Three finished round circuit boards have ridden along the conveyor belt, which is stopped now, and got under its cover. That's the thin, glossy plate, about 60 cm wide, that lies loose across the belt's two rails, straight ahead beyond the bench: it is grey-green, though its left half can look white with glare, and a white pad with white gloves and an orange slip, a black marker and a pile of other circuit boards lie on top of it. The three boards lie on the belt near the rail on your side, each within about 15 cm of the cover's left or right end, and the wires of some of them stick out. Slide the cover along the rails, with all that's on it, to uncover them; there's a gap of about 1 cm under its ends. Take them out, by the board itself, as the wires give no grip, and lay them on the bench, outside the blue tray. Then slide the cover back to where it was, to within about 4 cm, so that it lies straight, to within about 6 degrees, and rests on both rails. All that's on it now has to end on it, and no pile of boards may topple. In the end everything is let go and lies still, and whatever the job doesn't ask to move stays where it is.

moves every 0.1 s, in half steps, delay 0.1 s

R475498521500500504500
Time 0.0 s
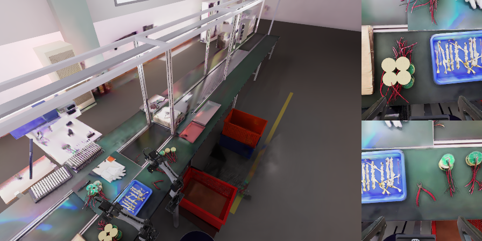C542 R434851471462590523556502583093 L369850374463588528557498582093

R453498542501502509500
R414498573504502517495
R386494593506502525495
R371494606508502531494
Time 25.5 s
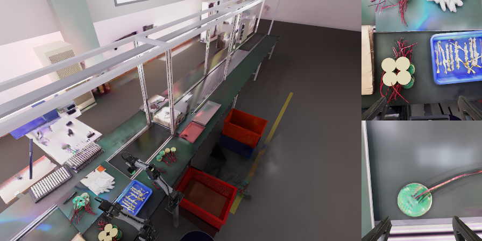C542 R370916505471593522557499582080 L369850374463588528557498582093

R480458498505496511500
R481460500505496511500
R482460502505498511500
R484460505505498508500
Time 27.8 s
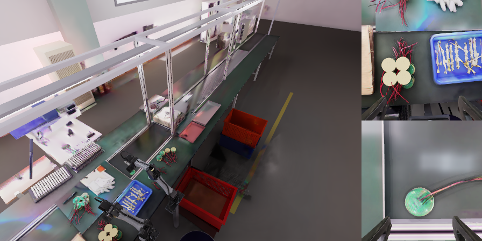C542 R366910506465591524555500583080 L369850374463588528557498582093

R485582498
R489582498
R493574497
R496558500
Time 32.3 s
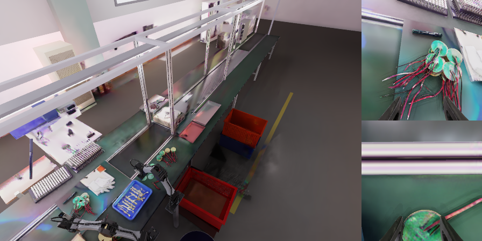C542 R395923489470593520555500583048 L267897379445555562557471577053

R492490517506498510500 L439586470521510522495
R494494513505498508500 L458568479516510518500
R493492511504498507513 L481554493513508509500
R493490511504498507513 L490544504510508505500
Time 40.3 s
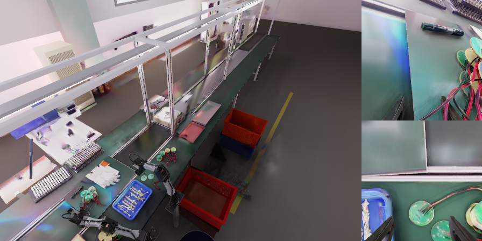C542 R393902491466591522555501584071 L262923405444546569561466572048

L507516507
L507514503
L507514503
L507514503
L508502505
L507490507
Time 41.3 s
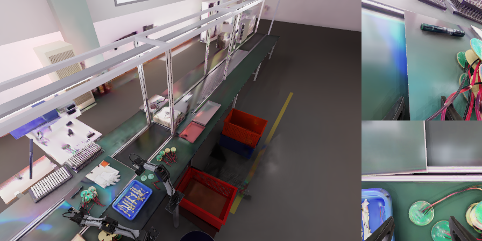C542 R394902491466591522555501584071 L263923407444546569561467572048

L562428610517540504500
L581392643524554511500
L601352675532568520500
L622314704537582529500
L636306722540586529500
L647298739541590531500
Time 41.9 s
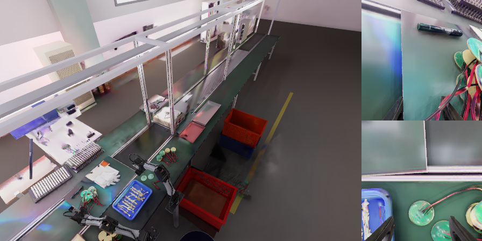C542 R394902491466591522555501584071 L263923408444546569561467572049

L653296753542588533500
L660294771540588534500
L669292788541590535500
L677290802540590536500
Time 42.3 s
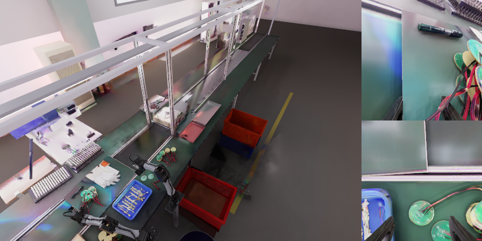C542 R394902491466591522555501584071 L263923409444546569560465572049

L683288810541590538500
L683286800541590538500
L681282785544588539500
L676280770544584539500
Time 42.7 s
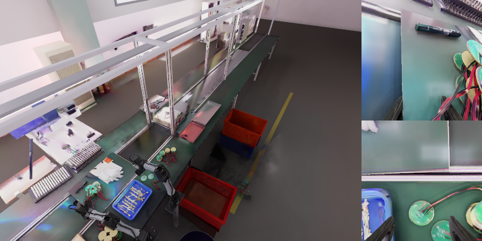C542 R394902491466591522555501584071 L269923426447546572563464569050

L673278758545580540500
L670274750543578541500
L675274742541578538500
L684274738538580533500
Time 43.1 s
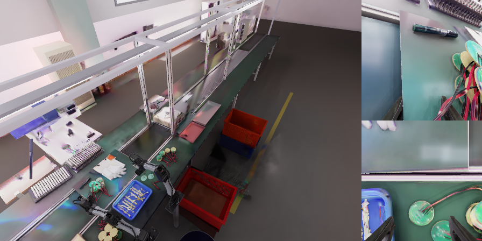C542 R394902491466591522555501584071 L273923435448545573564464568050

L695274736535580530500
L705276737535582525500
L705276734535584525500
L701274728538584526500
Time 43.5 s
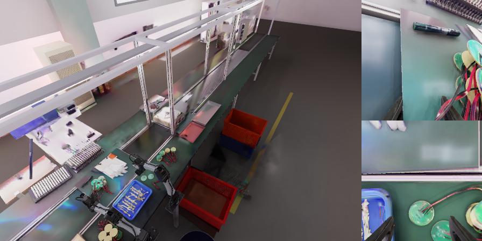C542 R394902491466591522555501584071 L277923440449548571563465570050

L689276716540584526500
L677274705543582527500
L667274697544582529500
L666274695545582530500
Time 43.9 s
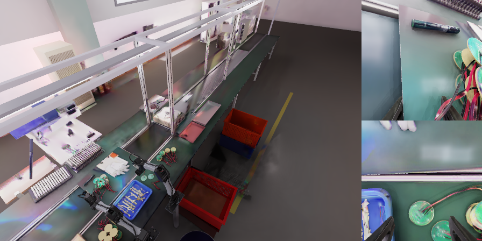C542 R394902491466591522555501584071 L280923443450550571563465569050

L666274695545582530500
L666274695545582530500
L666274695545582530500
L666274695545582530500
L673272705545582530500
L678270714548582531500
L691270722546584528500
L703270731545584526500
L715268738545584526500
L728268744545586526500
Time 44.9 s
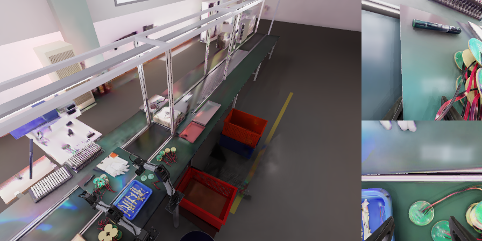C542 R394902491466591522555501584071 L280923443448551569561466571050

L737266750548590527500
L735264747550590527500
L725262736553588528500
L712262723554586530500
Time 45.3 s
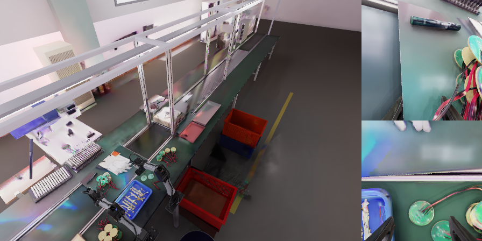C542 R394902491466591522555501584071 L289923451451553569562465571050

L650260677550568534500
L585260631546548542500
L535280582537530540500
L493298542530512540500
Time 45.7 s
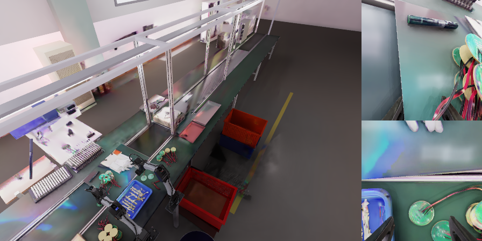C542 R394902491466591522555501584071 L292923454452553570563465569050

L459310502524498542500
L424320463517482541500
L434312464517488539500
L447302469520494535500
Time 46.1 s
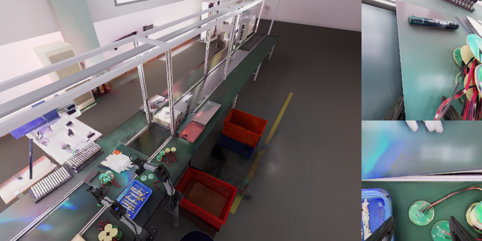C542 R394902491466591522555501584071 L291923453450554568561466571049

L458282463516496533504
L464260454510496531500
L478282450497494525510
L489316450487492517508
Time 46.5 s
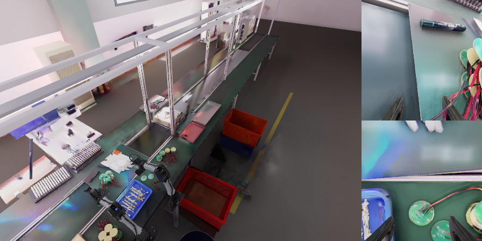C542 R394902491466591522555501584071 L290917447450558564558468575055

L505358445478492509512
L516394440472492504508
L521400432466492503511
L519388426467494504508
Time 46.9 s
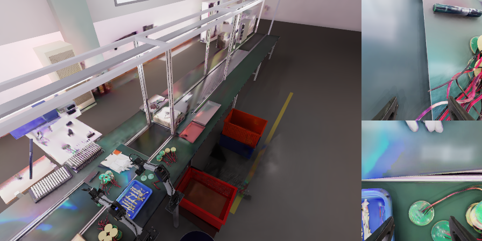C542 R394902491466591522555501584071 L297921437456576547550478584069

L523374424465496505511
L524368426467498507507
L521374432471500507508
L517384444477502508505
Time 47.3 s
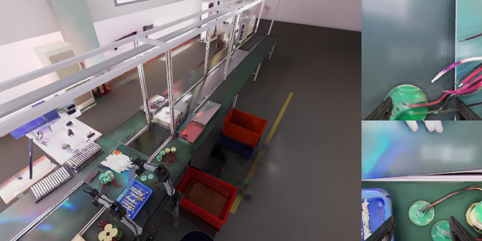C542 R394902491466591522555501584071 L306924424467591524547493588081

L505392466488502510500
L493400485499504513500
L478390502508504521500
L465384513514504526500
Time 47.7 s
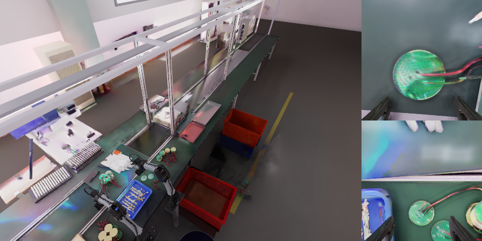C542 R394902491466591522555501584071 L313926417477596512546500589084

L460382518517504530500
L458382520517504530500
L458382520517504530500
L458382520518504529500
L460384518517504527500
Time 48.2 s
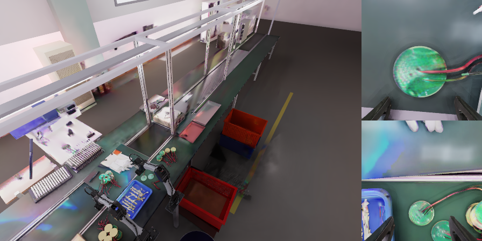C542 R394902491466591522555501584071 L313925417476596512547501588084

L462394519516502525500
L469414515515502519500
L481448507510500512500
L492482503505500504500
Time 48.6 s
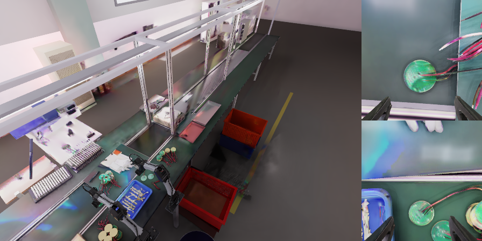C542 R394902491466591522555501584071 L308911420465592519548500587084

L502506499
L505516497
L505516497
L505516497
L505516497
L505516497
L505516497
L502514496
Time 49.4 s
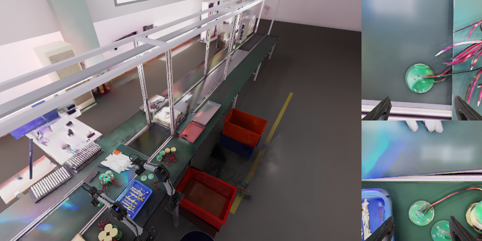C542 R394902491466591522555501584071 L308910420464591520549500587084

L502512496
L501510497
L501510497
L501510497
L501510497
L501510497
L502508499
L502508499
L502506499
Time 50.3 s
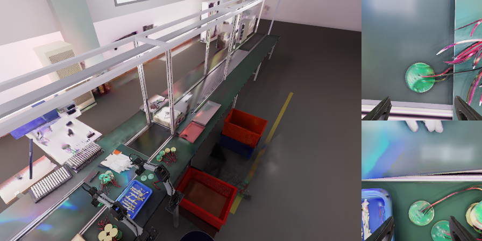C542 R394902491466591522555501584071 L308911420465591520548500587084

L500504500
hold
hold
hold
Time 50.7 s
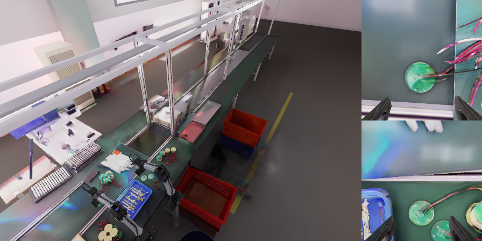C542 R394902491466591522555501584071 L308912420465592519548500587084

hold
hold
L489514502500490504500
L479532504502480506500
L470550505504472510500
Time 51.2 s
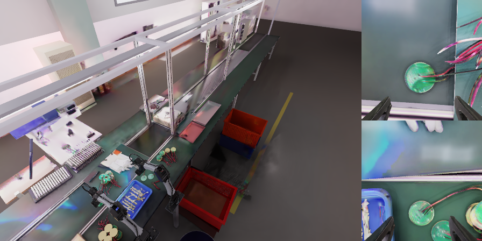C542 R394902491466591522555501584071 L307913420464592519546500589084

L465560505505466511500
L474552504504474510500
L478536507502482511500
L483520506502490511500
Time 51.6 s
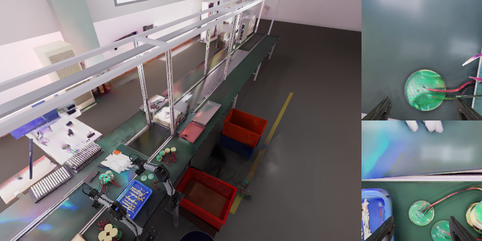C542 R394902491466591522555501584071 L305923419462591515535500594084

L485516507502494511500
L489520509501496509500
L491522508502496506500
L496520505499496503500
